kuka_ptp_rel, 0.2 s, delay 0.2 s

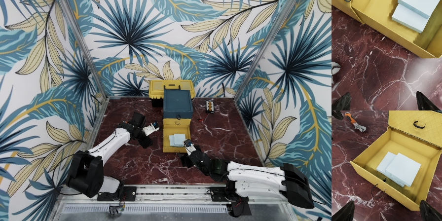R joints 66 60 27 -5 30 17, 196 -66 119, 71 43 -56, 54 -84 5, 84. L joints -21 79 54 -41 15 34, 280 150 107, 27 -38 -88, -85 -52 -3, 82. Camera -131 63 877, 64 -2 -77, 0 -100 2

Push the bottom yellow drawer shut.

R: PTP_REL {A1 1.56, A2 13.22, A3 1.32, A4 9.75, A5 0.99, A6 -1.35}
R: GRIP(82.1)
L: GRIP(81.6)
